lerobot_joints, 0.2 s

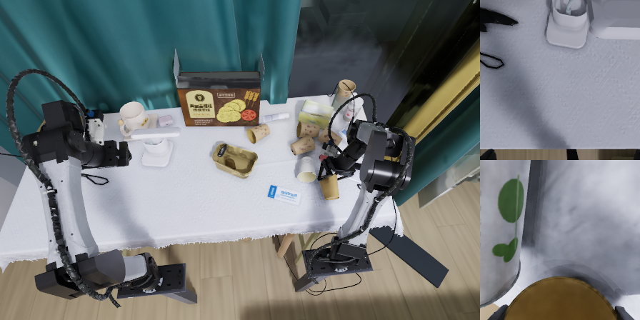R joints -20 115 75 -68 -19 -29, 289 -343 38, -16 41 -90, 8 -90 -43, 70. L joints 13 77 99 -84 7 11, 275 341 321, 47 -1 -88, 0 -100 1, 93. Camera -146 13 914, 53 -3 -84, -10 -100 -2
{"right_j1.pos": -19.7, "right_j2.pos": 115.2, "right_j3.pos": 75.0, "right_j4.pos": -67.8, "right_j5.pos": -19.5, "right_j6.pos": -29.2, "right_grip.pos": 75, "left_j1.pos": 12.8, "left_j2.pos": 77.1, "left_j3.pos": 98.6, "left_j4.pos": -84.3, "left_j5.pos": 6.6, "left_j6.pos": 11.0, "left_grip.pos": 100}

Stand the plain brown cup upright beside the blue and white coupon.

{"right_j1.pos": -19.5, "right_j2.pos": 112.8, "right_j3.pos": 75.8, "right_j4.pos": -70.7, "right_j5.pos": -19.6, "right_j6.pos": -29.1, "right_grip.pos": 72, "left_j1.pos": 12.8, "left_j2.pos": 77.1, "left_j3.pos": 98.6, "left_j4.pos": -84.3, "left_j5.pos": 6.6, "left_j6.pos": 11.0, "left_grip.pos": 100}
